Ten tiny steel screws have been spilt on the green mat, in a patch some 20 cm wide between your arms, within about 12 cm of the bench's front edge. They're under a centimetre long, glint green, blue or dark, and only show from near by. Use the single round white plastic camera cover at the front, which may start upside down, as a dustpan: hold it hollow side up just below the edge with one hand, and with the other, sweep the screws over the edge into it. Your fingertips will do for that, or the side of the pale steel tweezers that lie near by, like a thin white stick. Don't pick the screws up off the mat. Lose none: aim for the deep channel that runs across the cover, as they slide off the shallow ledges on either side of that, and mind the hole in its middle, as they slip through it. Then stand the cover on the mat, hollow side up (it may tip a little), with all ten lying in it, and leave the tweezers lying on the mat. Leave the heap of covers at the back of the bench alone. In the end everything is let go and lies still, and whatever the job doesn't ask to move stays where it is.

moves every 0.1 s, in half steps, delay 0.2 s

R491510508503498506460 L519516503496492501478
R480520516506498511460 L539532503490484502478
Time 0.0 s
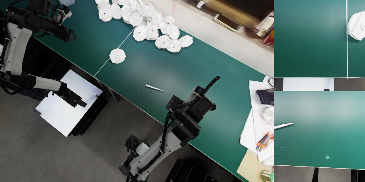C573 R551666280527586542583501445094 L409670378530586541582499443094

R470530524507496519460 L558550506486474501489
R463528531512496522469 L563560513484464501500
R463518533516496520479 L554556517486460501500
R460518536518496519494 L553552521488458500500
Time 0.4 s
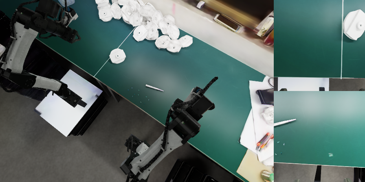C573 R549671280522588541583505445038 L416675376528589537584497446073

R458520536520496521500 L555552521490456500500
R456516536520496521500 L556552516490458502500
R456514536522496520500 L557556514488458502500
R454512537522496520500 L558556516486456502500
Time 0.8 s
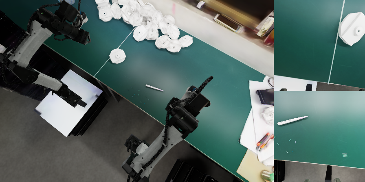C573 R545677284511589544583516446025 L426683378521592533591494460073

R455512534522496520500 L555552514488456502500
R456512536522496522500 L560548516490458500500
R454512539522496522500 L564540517492458499500
R454510537522496522500 L562532519493460497500
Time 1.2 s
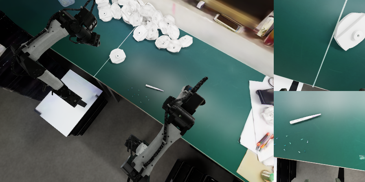C573 R540682288502588548581527448025 L436695378513596526597494476073

R454510537522496522500 L564536517492460499500
R454510537522496522500 L563542513490458500500
R454508537522496522500 L561542511490460502500
R454508537522496522500 L560546507488460502500
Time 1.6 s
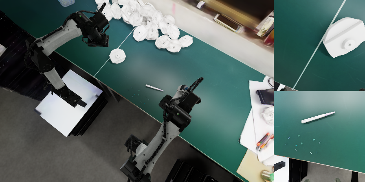C573 R534687292492585553578538451025 L446703380508597522600493493073

R454508537522496522500 L560548506486462502500
R455506534522496522500 L557546502484464503500
R457504534520494521500 L548546497482464503500
R463498531520496519500 L532544488481466506500
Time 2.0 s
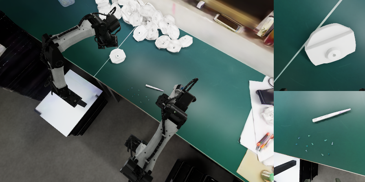C573 R529693296483581556574549453025 L458711383505598519599493511073

R466494528519496517500 L519540482479470506500
R470494524517496515500 L513534479479474506500
R475492519514496512500 L506524479483482505500
R476490514514496510500 L498522478483484507500
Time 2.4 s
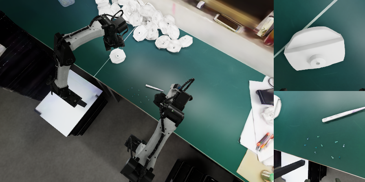C573 R525696300476576560570556456025 L465718385504599515596493526073

R478490512512496510500 L494522477483486507500
R475492510512496510500 L492524477483486507500
R476492512512494508500 L492526479483486507500
R475492510510494508500 L490526479483486507500
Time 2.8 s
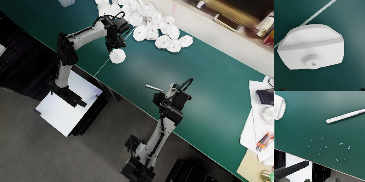C573 R524697301474574562568560458025 L466721385503599511594493533073

R477490510510494508500 L491528481483486507500
R479490510510496508500 L491524481485488507500
R481492507510496508500 L491520481487492508500
R483492505507496507500 L489514484489494508500
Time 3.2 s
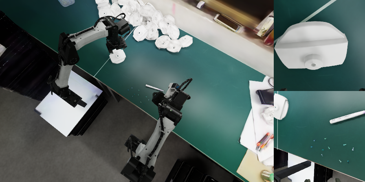C573 R523697303472573563567561459024 L467723384503600509592494538073

R485488505507496505500 L489514484489496508500
R484488503507496505500 L489512486489496508500
R484488503507496505500 L489512484489498508500
R486490502507496505500 L489510486491498506500
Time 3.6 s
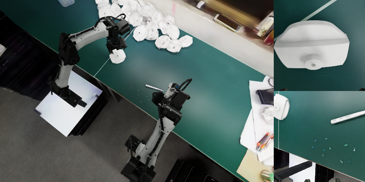C573 R523697303471572563567562459024 L467724384502600508592495540073

R490490502505498503500 L490502488492498503500
R494492501 L493498493
R498494500 L495498495
R500498500
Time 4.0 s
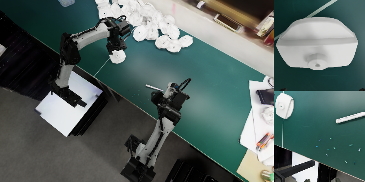C573 R521696303469570565566565462024 L466726382500600504591499541073

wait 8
L499516504
L497534509502498498500
L498550513
L499556514
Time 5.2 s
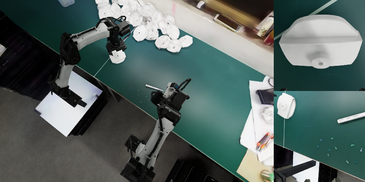C573 R521696303468569565566565462024 L465726381499600503591500541073

L505544517505498495500
L505540515505498495500
L506538513505498495500
L504536511
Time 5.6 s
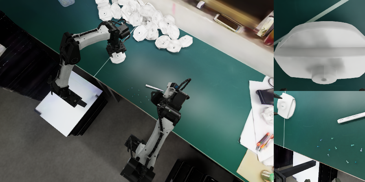C573 R521696303468569565566565462024 L464733382498600502591501542073

L504528509504498497460
L504520509502498498460
L501514508502498498460
L499514506502500498466
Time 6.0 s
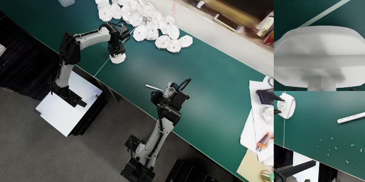C573 R521696303468569565566565462024 L465736382500600503591499542043

L499514506502500500475
L499514506500500500476
L499514506500498500476
R498500511503498506500 L499496504501502494490
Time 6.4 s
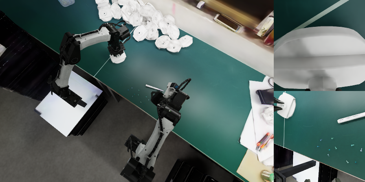C573 R521696303468569565566565462024 L465736382500600503591498542025

R496498521506498511500 L499480504500504488490
R492498534509496519500 L500454502500510478490
R488500545510494525500 L506428501502514467490
R486502549509494529500 L518420489504520457490
R483498552512492530500 L535410478507524446490
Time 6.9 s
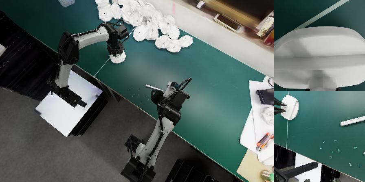C573 R521695306466566567564568464024 L464736383505600502591495542025

R483494552514492530500 L551414468509526439490
R483490554515492530500 L561426465509528437490
R483490554515492530500 L565436466511528435490
R483490554515492530500 L569438467511528435490
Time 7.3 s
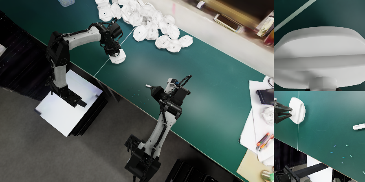C573 R519696312458559569555577467024 L465730378524597500591478536025

R483490554516492532500 L571432467512528433490
R483492554514492532500 L576424468514528428490
R483494552514490532500 L578418468515530426490
R483496550514490532500 L578416468515530426490
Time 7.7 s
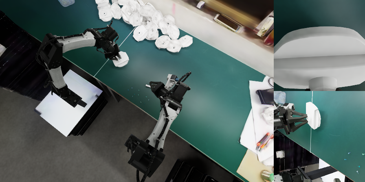C573 R518695319450549571546585474024 L470729372545589495586458529025

R485494550514490532500 L578412468515530426490
R484494548514490530500 L575410466517530426490
R482498546514490530500 L575408464517530424490
R482502546512490530500 L574404460517530424490
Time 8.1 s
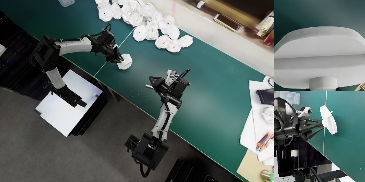C573 R517694326443537573535592480024 L476727366565575491575437522025

R481504544512490532500 L575400456516530422490
R484502546512490532500 L575396456516528422490
R485500543514492530500 L571394457516528420490
R485498543513490528500 L570398457514528422490
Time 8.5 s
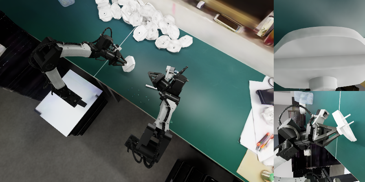C573 R515693333437525574522596486024 L482724360581556485558420515025

R487496531512492520500 L555414468513524439490
R488496526511492518500 L547428467512522445490
R490498522509492517500 L541432466511522449490
R490506522507492515500 L538438465512520451490
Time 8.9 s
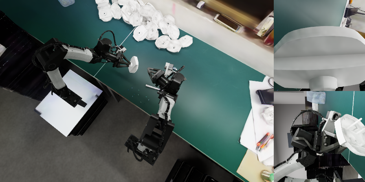C573 R514693340434513573510599491024 L489717355592533479536407509025

R491512516504494513500 L531444468511518459490
R492510512504494509500 L525442471511516461490
R494508509503496508500 L524442473512516463490
R494514509501496508500 L523448471510516466490
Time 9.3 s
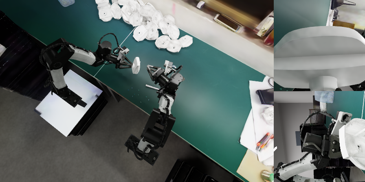C573 R514691343432506573504600495024 L493715352595519474522403507025

R492518510501496508500 L521454468510516466490
R492520512501496508500 L521454468510516466490
R494520509501496506500 L517454472511512470490
R495518507 L513454479512510476490
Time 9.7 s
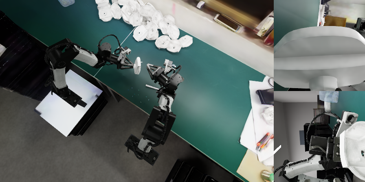C573 R513690344431502572500600498024 L495712350595510471512401506025

R497518505 L511454482511508480490
R496518503 L509460484511508482490
R496520503 L509464484509508484490
R496522503 L509466484510508486490
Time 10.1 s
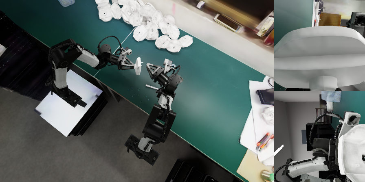C573 R513690344431500572499600499024 L496711349595505469507400506025

R496520503 L508472488508506488490
R498512502 L507476495506504491490
R500504500 L506480501505502493490
L507484503503500495490
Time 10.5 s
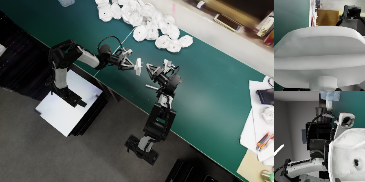C573 R512692345430500572498600498024 L496709347594502466504400503025

L505490503
L502496502
hold
hold
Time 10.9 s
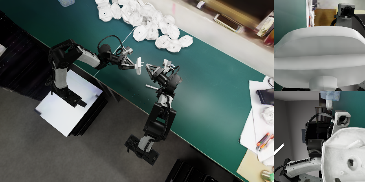C573 R512692345430500571498600498024 L497707347594500466501400501025

R489504518
R480504534500498502500
R480502536
R481492540
R489482539506504499500
R493480538506506499500
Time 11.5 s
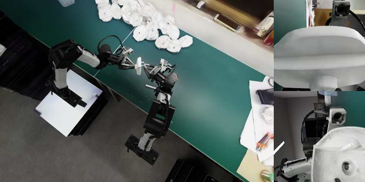C573 R508696347427501568497600495024 L497707347594500465501400501025

R492482532506506499500
R492486526504506499500
R492484522504508499500
R498484521506508499500
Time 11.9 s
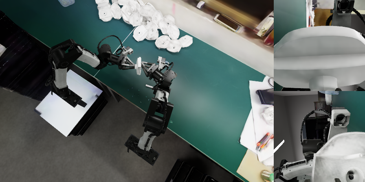C573 R505695350426500567497600496024 L497707347594500465501400501025

R497482519506508499500
R495484519506508499500
R491484518504506499500
R495486517504506499500
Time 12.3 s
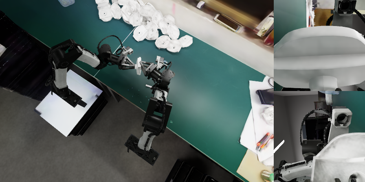C573 R503695351426500567497600496024 L497707347594500465501400501025

R501486514504506499500
R506486513504508499500
R506486513504506499482
R504486513504506499482
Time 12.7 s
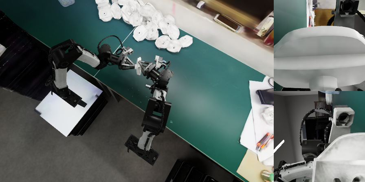C573 R501695352426500567497600496024 L497707347594501465501400502025

R504488511502506500491 L500496500
R499490508 L500490500503500495490
R499490508 L500490500503500495490
R499492508 L500490500503500495490
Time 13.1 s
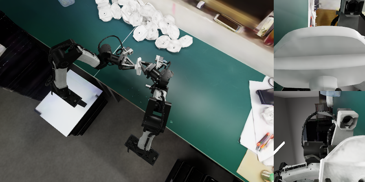C573 R502695352427500569497600497007 L497708347594502466503400503025

R499492506502502500494 L500492498
R501494506502502500494 L500494498
R501496504502502500495 L499496496
L499498496
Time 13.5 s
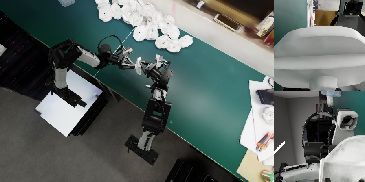C573 R502694353427499569497600497006 L497707348594501467502400502025

L499498494
L499498494
L499498496
L499498496
L499498496
L499498496
L499500496
L499498494
L499498496
L499498496
L499498496
L499498496
L499498496
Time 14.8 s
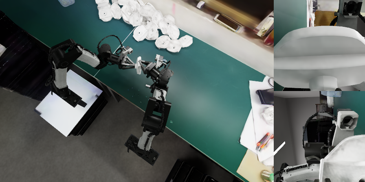C573 R502694353428499569496600497006 L497707348594501467501400502025

L499500496
L499500496500502500520
L499500494500502500520
L499500496500502500518
R501502492 L498506511
R502502489496494501495 L496512523499492504500
R500502490496494503495 L498512521497494505500
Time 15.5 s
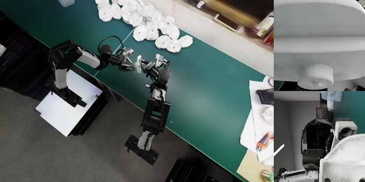C573 R502693355430499572498600499006 L497705344593499463499400500044

R501502469501488494495 L473512529508498499500
R506502452505482485495 L449512535517504495500
R497510427512476474495 L430514531530510488500
R485514405514474467495 L422514518538518485500
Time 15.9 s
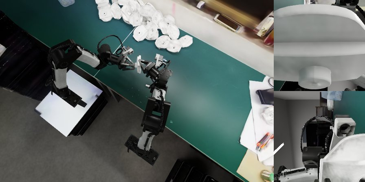C573 R502694354429499570499600500006 L496705347593499464498400499044

R476506413511476472495 L441510500532518488500
R464510413512476474495 L461508487532520486500
R460524412512476474495 L474514480534520486500
R457536408508476476495 L480520481530520488500
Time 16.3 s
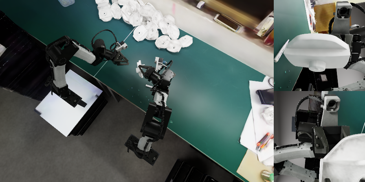C573 R500695345423505564514599509006 L486706353592499460492402484044

R452536403508476474495 L493526483532518488500
R447534400510474474495 L503530483532516488500
R447530400508474476495 L512532486529516491500
R441532397508472476495 L520538484527516491500
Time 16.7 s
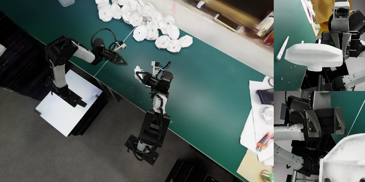C573 R496698335420513558528594518006 L484706350588499452482407468044

R440538393508472476496 L523546480527516493500
R442536395506474477495 L524554475524516496500
R444536394506476475495 L524564473522518498500
R446536394508478474496 L524568475522518500500
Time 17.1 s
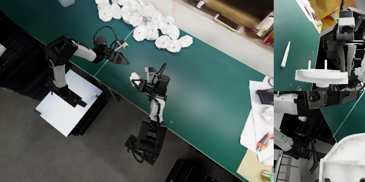C573 R489702323416521550539587529006 L486705349585500447470417453044

R449536397506478477496 L522566478520516500500
R451536397506478475496 L522566476522516500500
R451536399506478475496 L521570472522516500500
R454534401504480475495 L520570474521516502500
